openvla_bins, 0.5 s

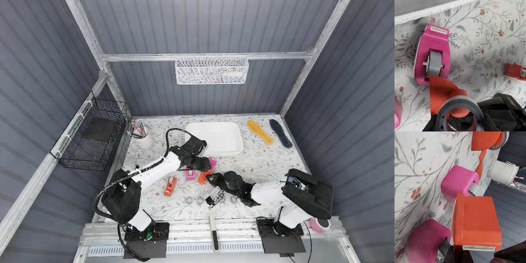R 59 240 847, -69 -13 71, -51 -61 -61, 9. L 45 182 824, 54 40 74, 80 1 -60, 42. Camera 886, -1 -63 -77

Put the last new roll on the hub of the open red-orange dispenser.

128 128 128 128 128 128 0 131 132 132 128 127 130 0
